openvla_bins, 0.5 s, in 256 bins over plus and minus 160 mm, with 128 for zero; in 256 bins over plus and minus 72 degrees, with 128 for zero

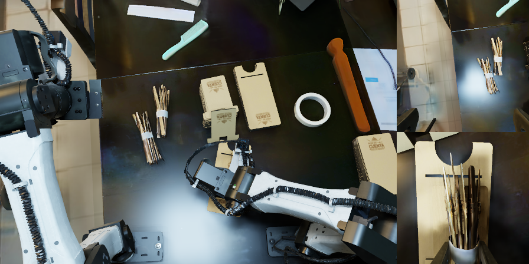R 95 129 889, 7 0 100, 99 15 -7, 31. L -239 -66 658, 0 -16 99, 100 -2 0, 94. Camera 918, 0 -33 -94

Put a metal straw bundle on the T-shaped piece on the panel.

129 128 129 128 128 128 43 128 128 128 128 128 128 255
